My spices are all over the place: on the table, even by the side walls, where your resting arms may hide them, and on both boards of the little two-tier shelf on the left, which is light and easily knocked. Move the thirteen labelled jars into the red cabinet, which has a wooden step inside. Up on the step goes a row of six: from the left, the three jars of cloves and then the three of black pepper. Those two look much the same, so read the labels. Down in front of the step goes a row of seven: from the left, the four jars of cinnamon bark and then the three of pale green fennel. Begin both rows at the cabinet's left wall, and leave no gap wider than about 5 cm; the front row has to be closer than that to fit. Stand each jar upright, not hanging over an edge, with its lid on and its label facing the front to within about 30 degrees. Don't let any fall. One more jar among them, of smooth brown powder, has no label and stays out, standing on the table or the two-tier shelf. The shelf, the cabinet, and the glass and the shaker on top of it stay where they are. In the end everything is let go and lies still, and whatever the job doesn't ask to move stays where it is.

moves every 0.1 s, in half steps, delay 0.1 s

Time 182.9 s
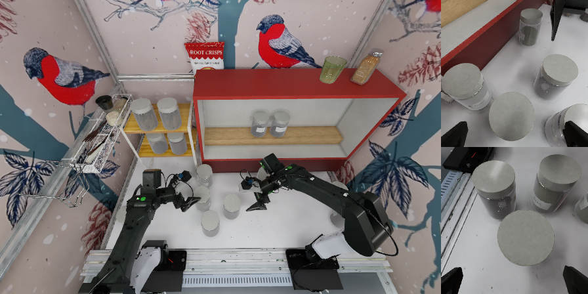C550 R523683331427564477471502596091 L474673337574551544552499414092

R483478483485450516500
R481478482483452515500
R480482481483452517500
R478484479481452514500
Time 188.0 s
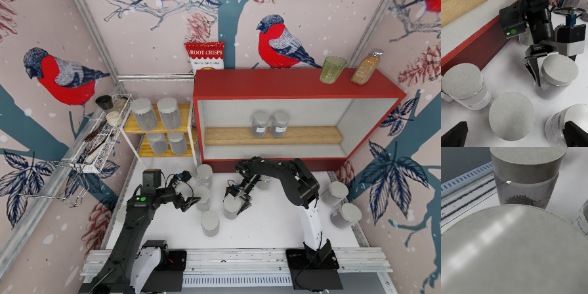C550 R511705330440551438429503570081 L474673337574551544552499414092

R499500504502500501488
R499500504502500501494
R499500502502500501494
R499486502502500501494
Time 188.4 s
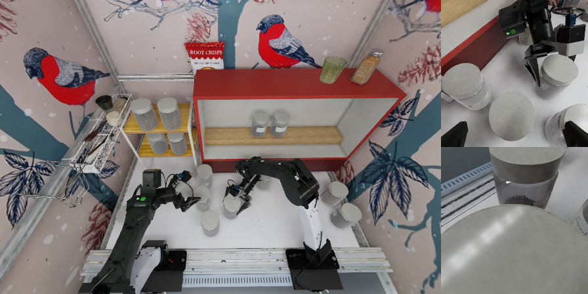C550 R511705330440551438429502570080 L474673337574551544552499414092

R500470500500500500504
R500456500
R503446497
R507452494
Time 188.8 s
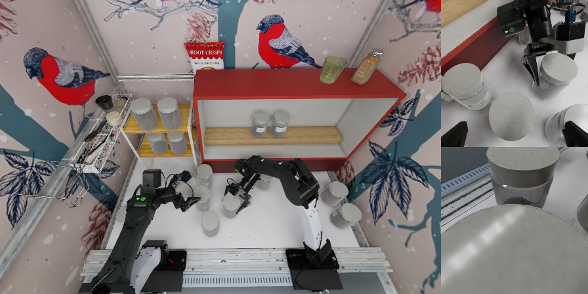C550 R510703331440551438429502570080 L474673337574551544552499414092

R507460492
R505464493
R504466495
R503466497
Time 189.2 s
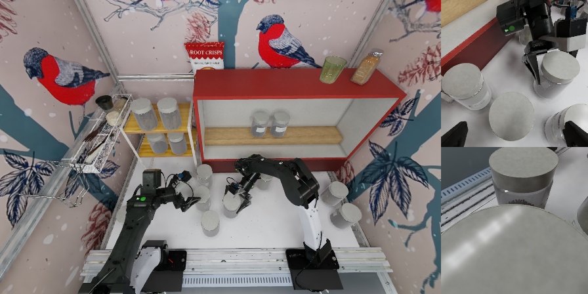C550 R510703330441550437429504570080 L474673337574551544552499414092

R503466497
R503470497
R503482499
R503496499
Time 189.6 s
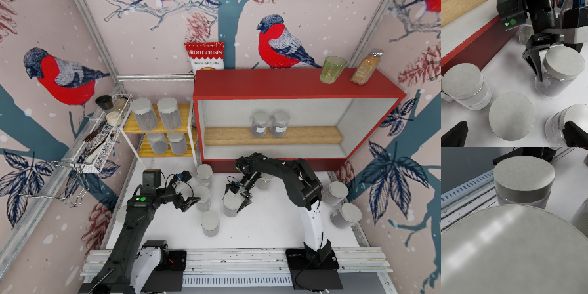C550 R511698330440551438429502570080 L474673337574551544552499414092

R500504500
R499504502
R499504502
R499506502
R499504502
R499504502
R499504502
R500504500
R500504500
R500506500
R500504500
R500504500
R500504500
R500504500
R500504500
R500504500
R511480515502514501500
R521456528502528501500
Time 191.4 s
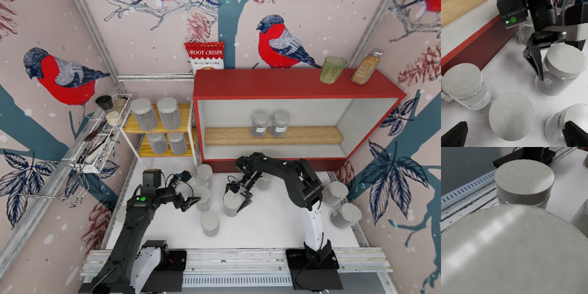C550 R511698330440551438429502570080 L474673337574551544552499414092

R536436538502540501500
R546414553505546504500
R548412558504548506500
R547424555502548505500
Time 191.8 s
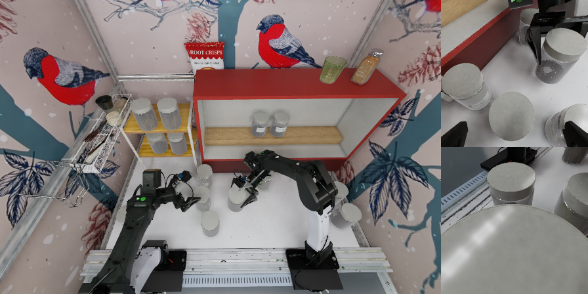C550 R518689337429553453445501583080 L474673337574551544552499414092

R549436550499546504500
R549436550498546506500
R550434552502548505500
R555434552502548505500
